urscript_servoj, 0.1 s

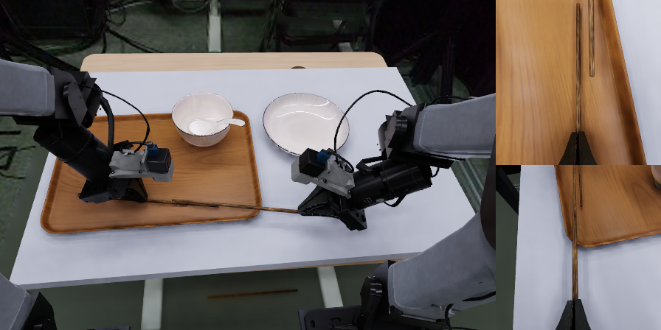R joints -16 84 34 -49 -46 -99, 191 -158 39, 9 72 -69, 99 -16 -4, 4. L joints -6 98 51 -46 29 94, 246 122 18, -10 -47 -88, -99 16 2, 4. Camera -84 -6 550, 59 -10 -80, -10 -99 5
servoj([-0.2721, 1.4672, 0.5885, -0.8538, -0.8010, -1.7318]) # right
rq_move(243) # right
servoj([-0.1072, 1.7114, 0.8953, -0.8112, 0.4990, 1.6364]) # left
rq_move(244) # left

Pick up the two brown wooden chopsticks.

servoj([-0.2263, 1.4379, 0.5872, -0.8046, -0.8014, -1.6766]) # right
rq_move(255) # right
servoj([-0.1076, 1.6959, 0.8953, -0.8021, 0.5249, 1.6394]) # left
rq_move(255) # left
